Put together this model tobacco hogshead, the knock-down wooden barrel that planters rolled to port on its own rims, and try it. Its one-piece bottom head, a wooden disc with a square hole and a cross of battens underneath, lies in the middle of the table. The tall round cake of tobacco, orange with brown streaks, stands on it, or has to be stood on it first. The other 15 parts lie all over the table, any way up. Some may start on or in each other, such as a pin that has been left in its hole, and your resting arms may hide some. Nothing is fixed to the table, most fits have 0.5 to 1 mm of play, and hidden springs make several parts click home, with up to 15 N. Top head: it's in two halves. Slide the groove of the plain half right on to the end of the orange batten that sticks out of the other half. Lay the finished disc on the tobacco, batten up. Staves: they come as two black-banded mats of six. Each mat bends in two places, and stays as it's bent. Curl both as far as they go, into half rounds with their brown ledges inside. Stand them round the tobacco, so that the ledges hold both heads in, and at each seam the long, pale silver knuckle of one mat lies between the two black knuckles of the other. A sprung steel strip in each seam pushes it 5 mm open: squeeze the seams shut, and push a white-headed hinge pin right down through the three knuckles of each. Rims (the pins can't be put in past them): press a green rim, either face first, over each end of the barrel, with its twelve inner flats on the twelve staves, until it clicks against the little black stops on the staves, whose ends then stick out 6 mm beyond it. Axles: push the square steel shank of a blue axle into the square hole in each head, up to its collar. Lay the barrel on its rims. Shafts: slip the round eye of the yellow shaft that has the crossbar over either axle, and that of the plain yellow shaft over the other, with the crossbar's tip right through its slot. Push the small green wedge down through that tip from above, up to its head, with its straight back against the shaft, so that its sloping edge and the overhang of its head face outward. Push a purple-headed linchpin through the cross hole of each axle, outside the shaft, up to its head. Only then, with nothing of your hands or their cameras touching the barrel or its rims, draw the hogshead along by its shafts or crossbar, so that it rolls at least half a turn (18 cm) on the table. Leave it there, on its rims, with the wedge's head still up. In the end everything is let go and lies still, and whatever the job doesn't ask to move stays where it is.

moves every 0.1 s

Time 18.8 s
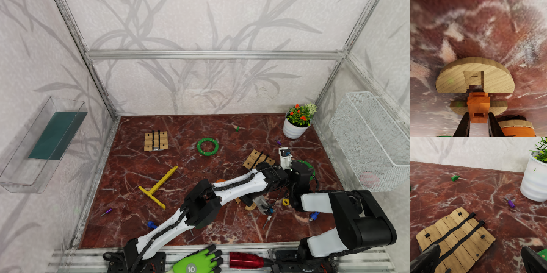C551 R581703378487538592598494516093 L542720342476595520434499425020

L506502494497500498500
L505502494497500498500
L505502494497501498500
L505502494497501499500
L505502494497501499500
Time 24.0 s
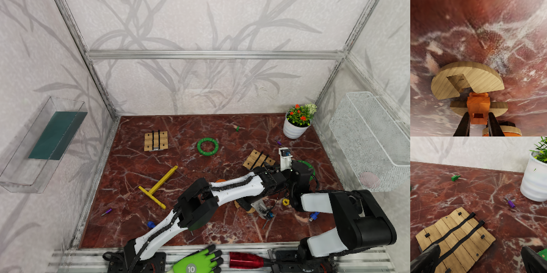C551 R581703378487538592598494516093 L541720337481596519434502425020

L484496510500499503500
L485497512501499502500
L487498515
L489499518502499500500
L491499519
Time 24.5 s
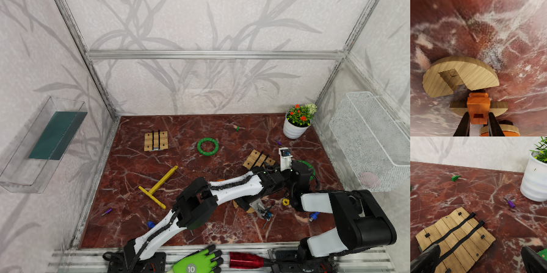C551 R581703378487538592598494516093 L539720337481597517434500425020

L493500517503499499500
L496500514503499499500
L499501512503499499500
L499500512503499500500
L499500513504499500500
L498500513504499500500
L498500513504499500500
L499500512503499500500
L499500512503499500500
L499500512503499500500
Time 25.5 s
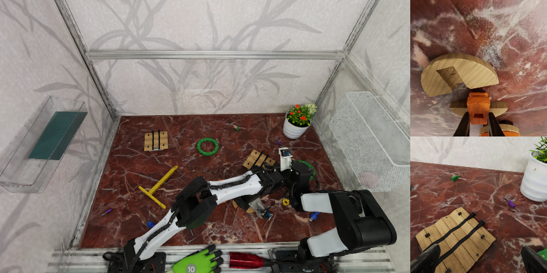C551 R581703378487538592598494516093 L539720337481597517434500425020

L500500511503499499500
L500500510503500499500
L502500508503500499500
L503500506503501499500
L504500505
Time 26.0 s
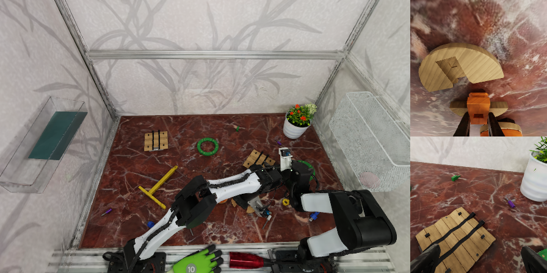C551 R581703378487538592598494516093 L538720339480596517435500424020

L504500504
L504500503
L504500503
L503500501
L503500501
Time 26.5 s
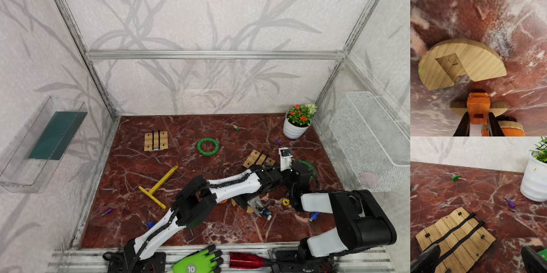C551 R581703378487538592598494516093 L538720340479596519434501425020

L503501500
L503501500
L503501499
L503501499
L503501499
L503501499
L503501499
L502501499
L503501499
R508493493494502500500 L501498500499495499500
R517487486487503500500 L500496500499491499500
R524478480481504500500 L499496499498484500500
